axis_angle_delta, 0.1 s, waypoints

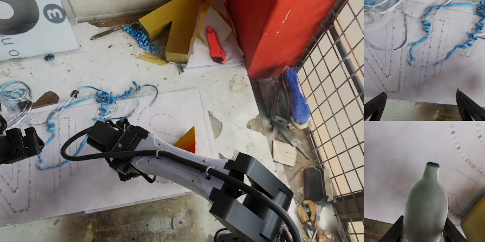R 239 52 135, 13 7 -99, 25 -97 -4, 46. L 292 313 238, 25 -4 -97, 17 -98 8, 91. Camera 48 -37 873, 38 -6 -92, -15 -99 0

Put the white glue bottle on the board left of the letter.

right position: -0.8 -0.4 -2.9; rotation: -0.93 0.36 0.01 3.3; gripper: 0.3
left position: 0.0 0.0 0.0; rotation: -0.69 -0.05 0.72 0.4; gripper: 9.2
